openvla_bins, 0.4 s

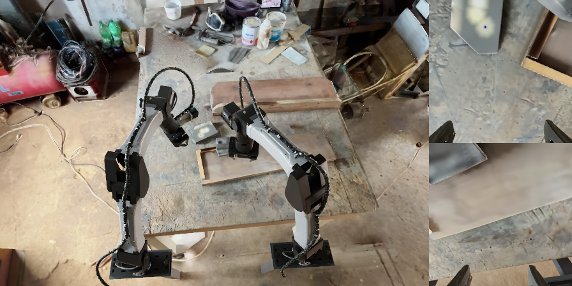R 102 56 917, 3 53 84, 99 11 -11, 53. L -138 -25 997, 24 38 89, 56 70 -45, 82. Camera 975, -1 -50 -87

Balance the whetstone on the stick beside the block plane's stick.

215 131 109 127 155 173 149 175 94 180 147 152 135 254
